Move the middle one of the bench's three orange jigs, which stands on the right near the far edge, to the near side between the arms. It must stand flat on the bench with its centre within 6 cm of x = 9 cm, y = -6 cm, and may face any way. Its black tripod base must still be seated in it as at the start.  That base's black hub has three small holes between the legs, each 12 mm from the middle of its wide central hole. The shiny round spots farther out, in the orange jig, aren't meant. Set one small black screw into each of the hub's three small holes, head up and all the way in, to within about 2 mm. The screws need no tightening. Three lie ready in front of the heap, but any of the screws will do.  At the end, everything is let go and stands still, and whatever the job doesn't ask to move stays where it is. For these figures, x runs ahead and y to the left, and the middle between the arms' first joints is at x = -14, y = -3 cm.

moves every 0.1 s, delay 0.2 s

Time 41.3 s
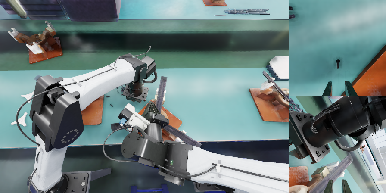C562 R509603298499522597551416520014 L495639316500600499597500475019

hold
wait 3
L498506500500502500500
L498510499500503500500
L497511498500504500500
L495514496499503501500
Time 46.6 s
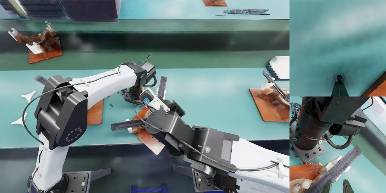C562 R517600301485546587574447541018 L495647316500600499596500472002

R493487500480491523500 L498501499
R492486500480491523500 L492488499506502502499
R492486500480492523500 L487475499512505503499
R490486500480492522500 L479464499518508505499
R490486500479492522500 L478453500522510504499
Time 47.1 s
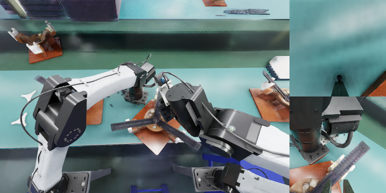C562 R520599305470563572583480552018 L494647316499600501596501471002

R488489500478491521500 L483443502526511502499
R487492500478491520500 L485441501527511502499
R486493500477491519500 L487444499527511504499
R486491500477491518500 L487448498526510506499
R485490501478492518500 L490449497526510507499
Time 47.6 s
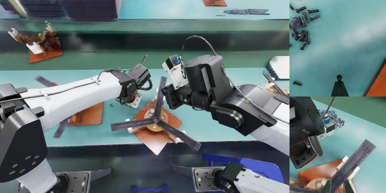C562 R521596309455571554584513552018 L486635314496596527591514462002

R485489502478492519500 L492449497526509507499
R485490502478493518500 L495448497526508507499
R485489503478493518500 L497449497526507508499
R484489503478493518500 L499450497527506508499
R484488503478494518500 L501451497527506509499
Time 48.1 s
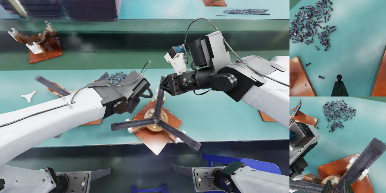C562 R520597313444576533580539546018 L484622313495585553584532457002

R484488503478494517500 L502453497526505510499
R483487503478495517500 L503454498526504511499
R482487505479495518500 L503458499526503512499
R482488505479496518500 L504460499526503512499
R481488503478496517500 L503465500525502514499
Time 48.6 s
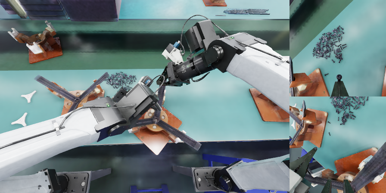C562 R516597317432573506572564528018 L489609311494561579574556463002

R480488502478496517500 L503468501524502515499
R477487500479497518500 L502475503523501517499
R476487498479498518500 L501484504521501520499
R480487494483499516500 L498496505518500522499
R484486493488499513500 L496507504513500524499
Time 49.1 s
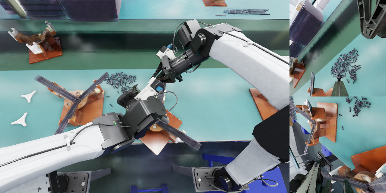C562 R510598319423563486562578507018 L495599314494530595568571482002

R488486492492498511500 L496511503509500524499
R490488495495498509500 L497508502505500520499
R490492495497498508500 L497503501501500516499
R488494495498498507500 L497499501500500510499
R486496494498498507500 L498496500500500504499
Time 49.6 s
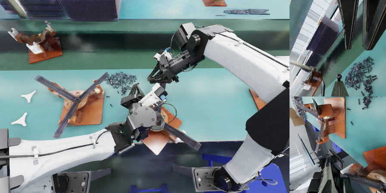C562 R507597319419555480556582496018 L495601316491510599554584497002

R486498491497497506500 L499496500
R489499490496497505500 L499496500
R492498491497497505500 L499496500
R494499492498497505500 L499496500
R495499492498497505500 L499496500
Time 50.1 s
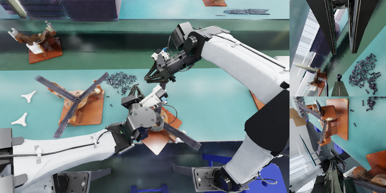C562 R504597319418554481555583496018 L495601316491510599548588496002

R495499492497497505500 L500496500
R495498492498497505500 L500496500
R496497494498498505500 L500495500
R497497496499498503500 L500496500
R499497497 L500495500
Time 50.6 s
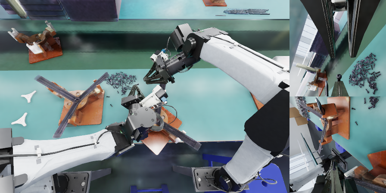C562 R503597318417551479554584495018 L495601316490510599547588496002

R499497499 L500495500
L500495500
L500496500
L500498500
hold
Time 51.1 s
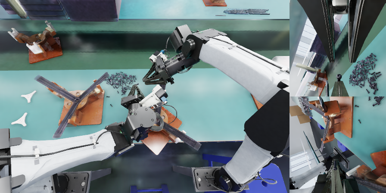C562 R503597317416549478551586494018 L495600316490510599548588496002

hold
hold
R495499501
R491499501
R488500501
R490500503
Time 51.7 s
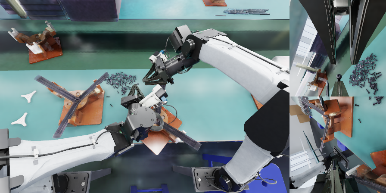C562 R503597317416549477552586495018 L495600316490509599548588496002

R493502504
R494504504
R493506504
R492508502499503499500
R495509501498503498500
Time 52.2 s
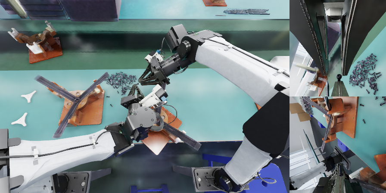C562 R498596316416548477550586497018 L495600316490509599548587496002

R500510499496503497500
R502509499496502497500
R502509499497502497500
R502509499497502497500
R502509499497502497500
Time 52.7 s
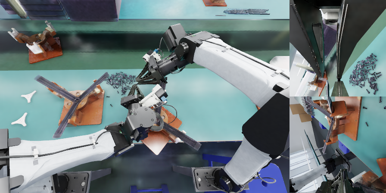C562 R496596317415547478549587498018 L494600316490509599548587496002

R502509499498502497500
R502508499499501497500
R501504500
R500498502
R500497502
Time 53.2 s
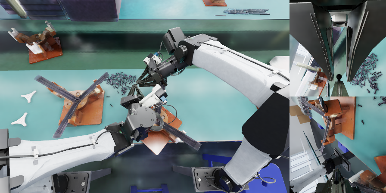C562 R497599316416549477552585494018 L494600316490509599548588497002

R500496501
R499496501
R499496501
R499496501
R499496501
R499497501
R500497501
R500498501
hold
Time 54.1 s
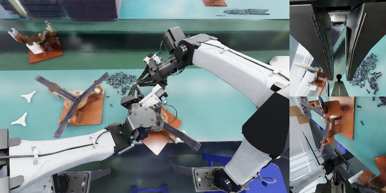C562 R497599316416550478552585495018 L494600316490509599548587497002

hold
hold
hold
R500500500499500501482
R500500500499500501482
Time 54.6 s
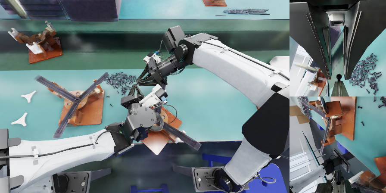C562 R497598317416550478552585496018 L494600316490509599548587497002

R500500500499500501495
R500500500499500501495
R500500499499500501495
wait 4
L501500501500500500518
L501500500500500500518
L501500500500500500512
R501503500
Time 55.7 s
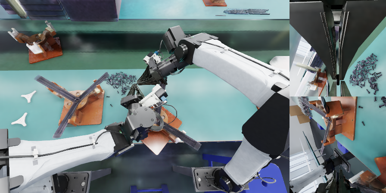C562 R497598316416549478551586496005 L494600316490509599549587497013

R501504501
R501504501
R505501501 L496502500
R510498501 L491505499
R508498501 L490504496496501501500
R506497502 L488504493491502504500
R504496503503500500495 L489495491486503502500
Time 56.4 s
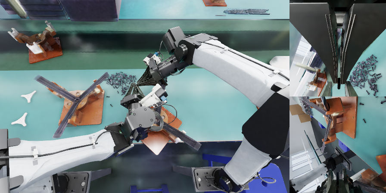C562 R497598315416548476551586493005 L494600316491509599549587496019

R504496502 L492485491483503498500
R504496502 L496477493483505493500
R503496502 L498475495484506490500
R504496502504499498495 L495485497483508493500
R505496501506498496495 L495495497482511498500
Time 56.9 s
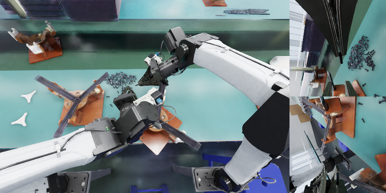C562 R498598316416548476551586493005 L489599311493533594534589471019

R509499500512494492495 L493502498482514501500
R513503499516491489495 L493504497483516503500
R514509497520489486495 L492507498483519505500
R514514496522487485495 L492509498484520507500
R515516492522487484495 L492512498484522508500
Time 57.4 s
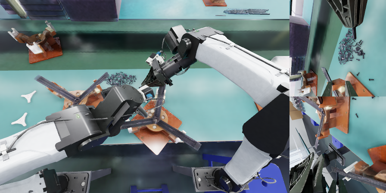C562 R502598313422557474558581501005 L483598309503556583528579446019

R515512489523486484495 L492513497484523508500
R515510483523486483495 L492514498485524509500
R516509479522487482495 L493515499485524508500
R518511478521487481495 L492516499486524508500
R519514479520488481495 L492518500485524509500
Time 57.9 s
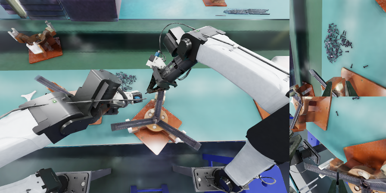C562 R507603309438576479570565529005 L475604309512574566507566425019

R519515481521488481495 L492522500484524510500
R518515483521489482495 L493526502484524510500
R518515484521489482495 L493529502484524510500
R519516484521489482495 L493528503483523510500
R518516486520490482495 L494525503484521509500
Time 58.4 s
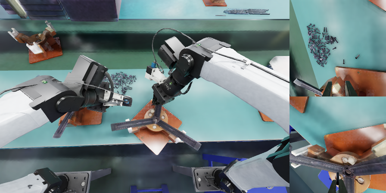C562 R513608300457589487574543551005 L469610309516586549484551415019

R516515490518492484495 L496522504487519508500
R514513494516494486495 L498518503489516506500
R512509498512496490495 L499514502492512505500
R509507500511497492495 L499512502493509504500
R507506501510498494495 L499511502493508504500
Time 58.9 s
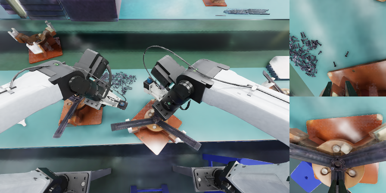C562 R518615292476597501571516568005 L465618310512596527459529414019

R505506499509497494495 L499512502492507504500
R505506499508497494495 L499512502492506504500
R505506500508497494495 L499512502492506504500
R505507500508498495495 L499512502492506504500
R504504500507498496495 L499511502494505503500
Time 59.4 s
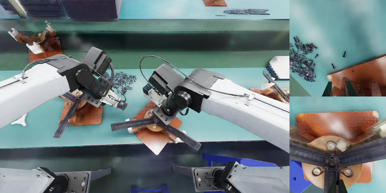C562 R520618291482598507569507572005 L465620310510598520452522415019

R503501500506499497495 L499510501495504502500
R502498501505499498495 L498508500496503501500
R501498502504500499495 L499508501497502501500
R501498502504500499495 L499508500497501501500
R501498501504500499495 L499508500497501501500
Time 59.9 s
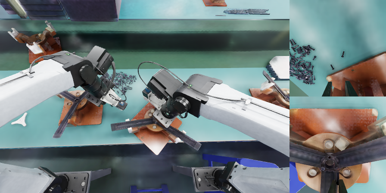C562 R521621290486598511567501574005 L465621310507598516448517416019

L499507500497501501500
L500504500
hold
hold
hold
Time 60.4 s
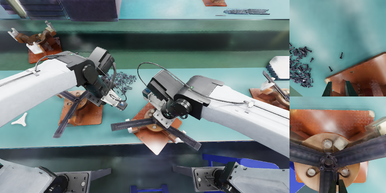C562 R521620291487598514567498574005 L464623311506599513447514417019

hold
R498504498
R497507497
R498508496
R499508496
R499508498
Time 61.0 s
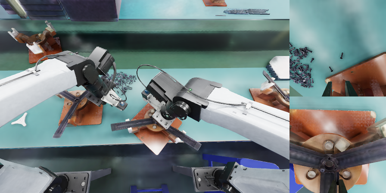C562 R520621290487598515566498575005 L465623311507599513447514417019

R500508499
R500508500
R501507499
R501505499
R500503499
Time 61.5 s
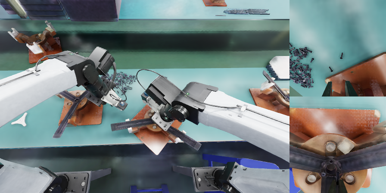C562 R520624290487598515566498575005 L465623311507599513447514417019

R500502500
R500503500
R500502500
R500502500
R500502500
